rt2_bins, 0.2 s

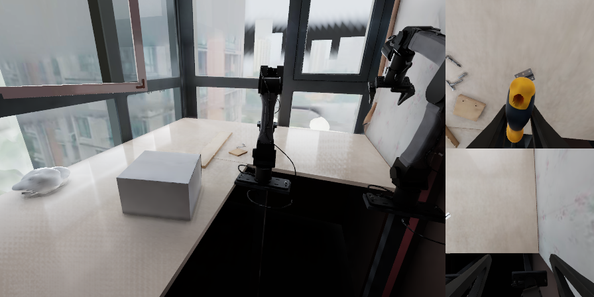R 272 -183 311, 46 -2 -89, -4 -100 1, 92. L 378 286 67, 2 1 -100, 14 -99 0, 35. Camera -777 114 446, 88 32 -36, 35 -94 0

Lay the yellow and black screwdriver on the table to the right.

0 128 128 128 128 128 128 0 137 87 127 128 126 121 191
